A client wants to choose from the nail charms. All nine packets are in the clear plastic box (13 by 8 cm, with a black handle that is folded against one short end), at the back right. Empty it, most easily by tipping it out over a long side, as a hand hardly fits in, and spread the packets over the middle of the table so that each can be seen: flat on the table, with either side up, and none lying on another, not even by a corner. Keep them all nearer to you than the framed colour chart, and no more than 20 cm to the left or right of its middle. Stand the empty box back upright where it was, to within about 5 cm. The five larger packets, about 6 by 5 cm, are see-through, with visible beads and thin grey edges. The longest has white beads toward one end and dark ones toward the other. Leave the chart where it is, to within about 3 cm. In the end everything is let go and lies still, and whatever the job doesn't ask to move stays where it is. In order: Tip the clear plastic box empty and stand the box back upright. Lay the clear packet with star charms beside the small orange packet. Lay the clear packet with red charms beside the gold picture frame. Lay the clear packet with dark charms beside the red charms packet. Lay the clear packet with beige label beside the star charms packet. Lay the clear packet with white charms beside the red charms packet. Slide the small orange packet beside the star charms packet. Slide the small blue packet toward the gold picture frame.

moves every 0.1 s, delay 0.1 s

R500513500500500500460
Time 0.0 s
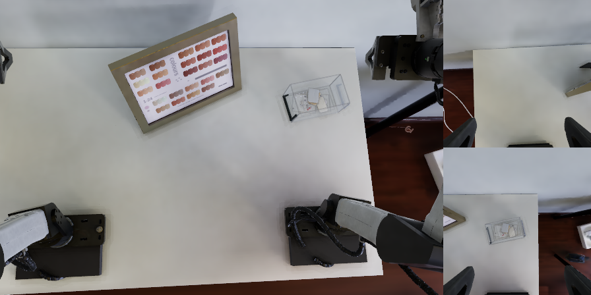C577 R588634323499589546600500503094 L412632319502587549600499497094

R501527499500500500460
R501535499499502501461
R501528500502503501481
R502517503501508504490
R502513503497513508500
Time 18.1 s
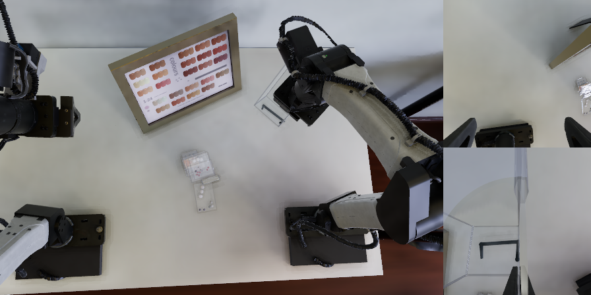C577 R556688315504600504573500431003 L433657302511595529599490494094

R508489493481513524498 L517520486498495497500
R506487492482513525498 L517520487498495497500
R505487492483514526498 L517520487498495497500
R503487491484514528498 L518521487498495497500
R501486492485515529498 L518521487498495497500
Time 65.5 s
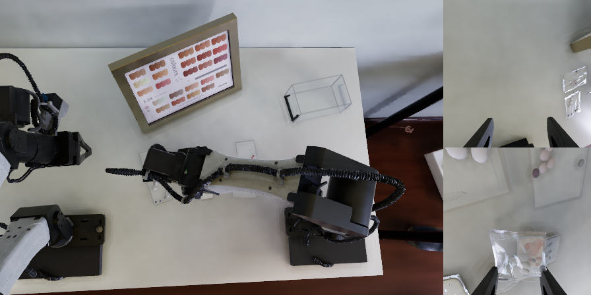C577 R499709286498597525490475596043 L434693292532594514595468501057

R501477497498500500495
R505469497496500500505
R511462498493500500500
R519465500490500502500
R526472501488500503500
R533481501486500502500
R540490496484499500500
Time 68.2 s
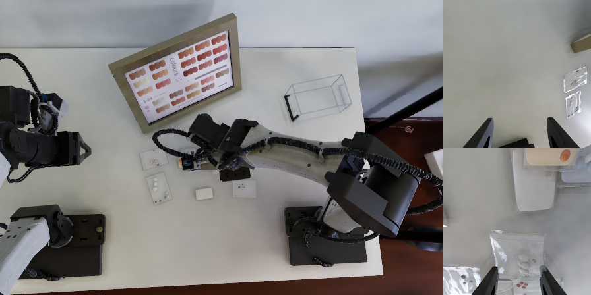C577 R522711288504600502488498599043 L434693292531594514595468501057

R497498498496501503500
R497498498497501503500
R497498498
R497498499
R498498500
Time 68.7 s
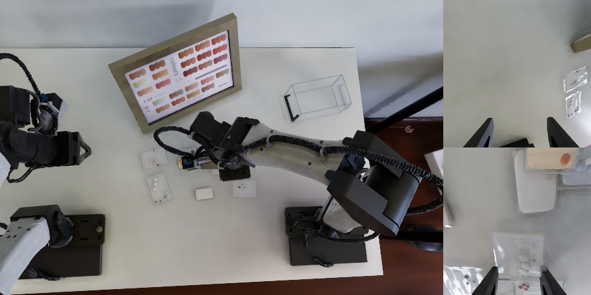C577 R521711288502600499489501599043 L434693292531594514595468501057

R499498501
R499498501
R499498501
R499498501
R499498501
R499498501
R499499501
hold
R499499501
R499499501
R499499501
R499499501
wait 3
R499499501500500500514
R499499501500500500508
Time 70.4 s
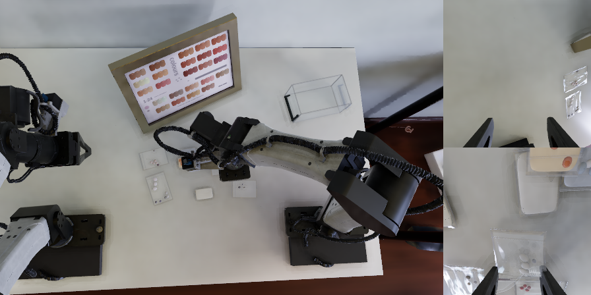C577 R521711287501600498489502599045 L434693292531594513595468501057

hold
hold
hold
hold
hold
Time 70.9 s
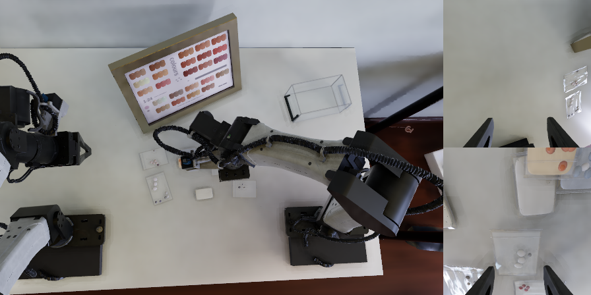C577 R521710288501600499489501599051 L434693292531594513595468501057

R501487500502500500500
R501473500503500500500
R493468500505500499500
R485469500506501499500
R478483498506501497500
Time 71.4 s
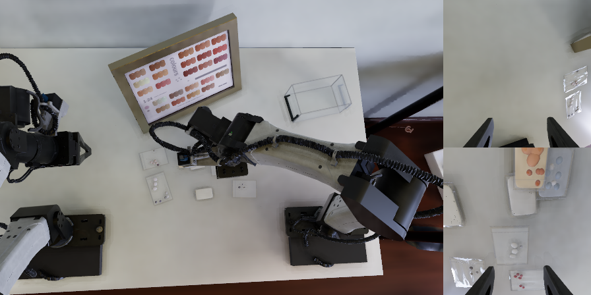C577 R517703289497600502489497599051 L434693292531594513595468501057

R475495497506502495500
R473504498506503494500
R472510499506504493500
R472510501506504494500
R473509502507504495500
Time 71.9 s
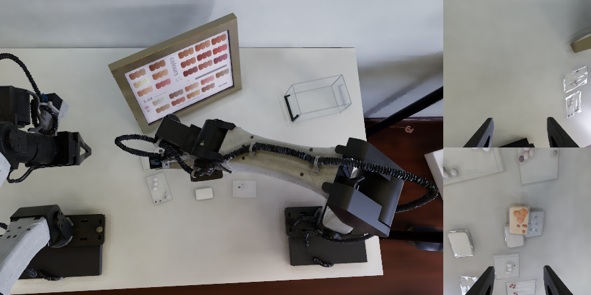C577 R502699289495599510488489599051 L434693292531594513595468501057

R482508502506504495500
R491515501504503495500
R496520500503503494500
R498523501503502495500
R495521501503502496500
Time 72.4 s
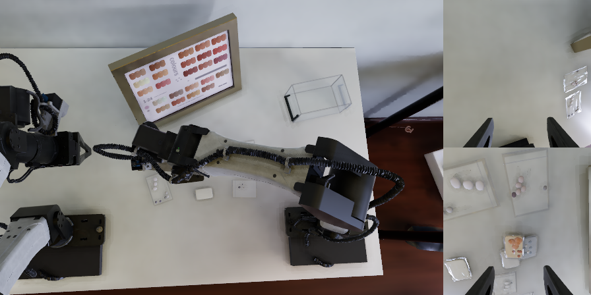C577 R494702289497599515489485598051 L434693292531594513595468501057

R494516501503502498500
R495512502503502499500
R495509502503501499500
R496508502503501499500
R496508501
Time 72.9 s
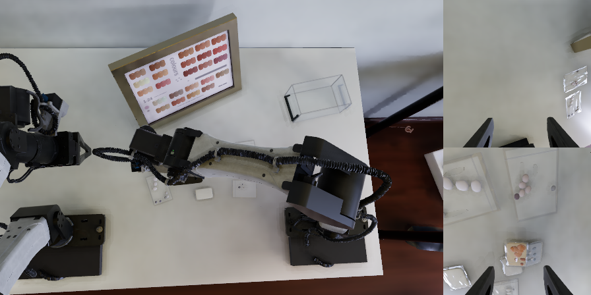C577 R494704289499599515490485598051 L434693292531594513595468501057

R497511501
R497513501
R498513501
R500512501
R501512501
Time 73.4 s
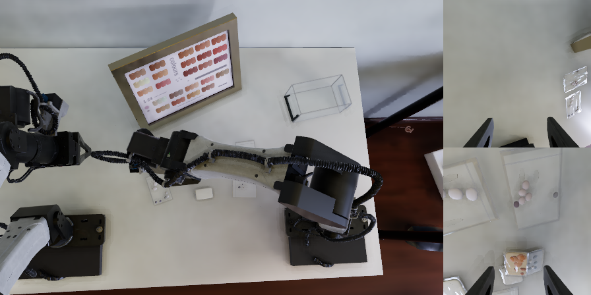C577 R493707289499599517490483598051 L434693292531594513595468501057

R503511500
R505511499
R506509498
R507509498
R507509498
